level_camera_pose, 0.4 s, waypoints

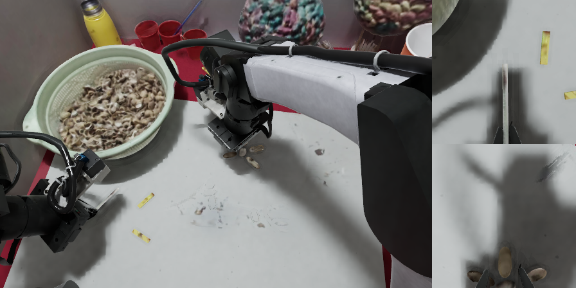R 15 529 296, -10 99 10, 74 0 67, 24. L -247 507 145, 27 91 30, 76 -1 -65, 4. Camera 551, -4 88 48, 100 4 0
R504632324490599510574500567024 L438627286527591530576499435004

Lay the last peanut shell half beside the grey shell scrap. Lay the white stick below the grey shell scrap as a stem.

R515618322490599513581500559023 L443625287526591532579498439000
